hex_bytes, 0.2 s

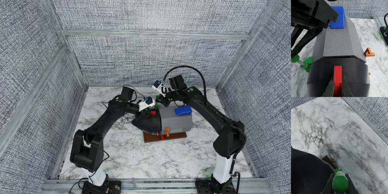R 93 670 528, -58 72 38, 55 0 83, 18. L 50 684 435, 87 49 8, 9 0 -100, 11. Camera 900, 2 78 63, 100 -3 0

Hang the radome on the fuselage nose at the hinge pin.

7D6801832800800800F62800800800800800800FFF
